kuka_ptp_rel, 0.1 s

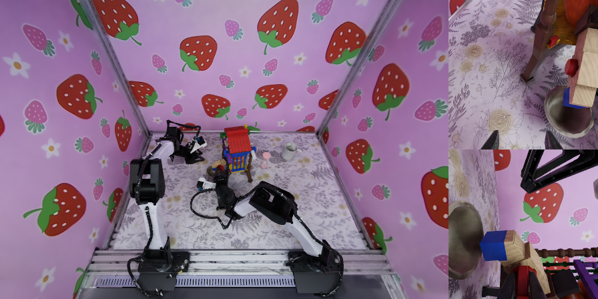R joints 58 136 68 67 49 -87, 392 88 98, 99 15 -1, 2 -2 100, 13. L joints 0 120 94 -42 43 62, 470 182 113, 25 -70 -67, -94 -33 -1, 41. Camera -124 55 882, 64 0 -77, 0 -100 -1

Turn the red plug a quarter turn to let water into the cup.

R: PTP_REL {A1 0.01, A2 0.30, A3 0.09, A4 0.45, A5 0.29, A6 -2.93}
R: GRIP(12.4)
L: GRIP(39.8)
